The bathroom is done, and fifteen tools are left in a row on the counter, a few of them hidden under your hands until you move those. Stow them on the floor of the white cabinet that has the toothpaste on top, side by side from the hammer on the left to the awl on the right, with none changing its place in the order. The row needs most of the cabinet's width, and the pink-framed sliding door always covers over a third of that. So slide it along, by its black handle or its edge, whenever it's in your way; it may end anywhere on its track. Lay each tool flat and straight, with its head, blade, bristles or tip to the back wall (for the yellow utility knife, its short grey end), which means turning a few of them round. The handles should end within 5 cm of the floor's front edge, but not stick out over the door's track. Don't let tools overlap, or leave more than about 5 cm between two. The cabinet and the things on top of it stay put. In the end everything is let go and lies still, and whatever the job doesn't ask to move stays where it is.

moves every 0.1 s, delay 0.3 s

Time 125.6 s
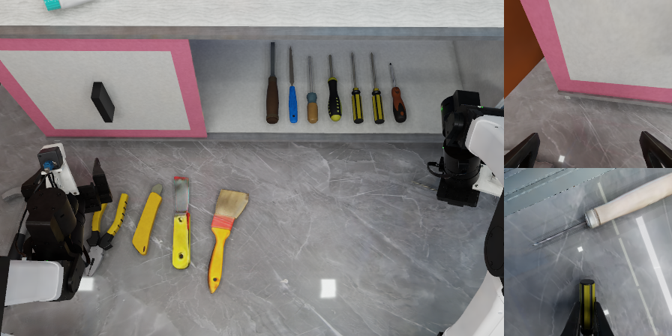C565 R601716331534593487461501408014 L412701344479534592598507520096

R504507492497500497490
R504507492497500497490
R503506493497500497490
R503503496
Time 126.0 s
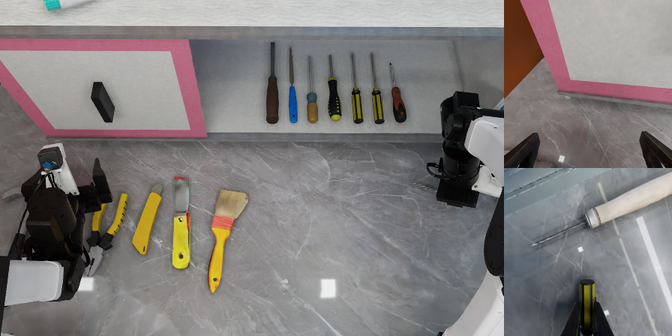C565 R601717331535593487461502408014 L412701344479534592598507520096

R502501498
hold
hold
hold
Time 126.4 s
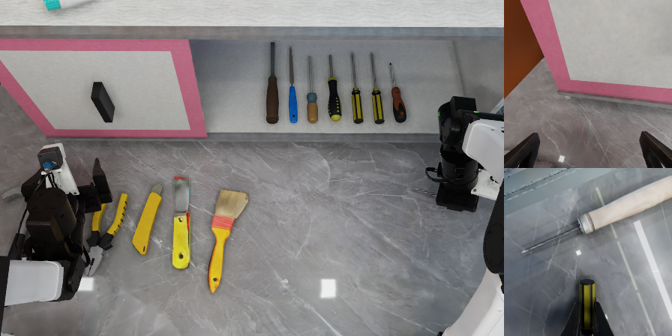C565 R602718329537592485461500408014 L412701344479534592598507520096

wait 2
R499499500500500501514
R499499500500500501513
R499499500500500501511
hold
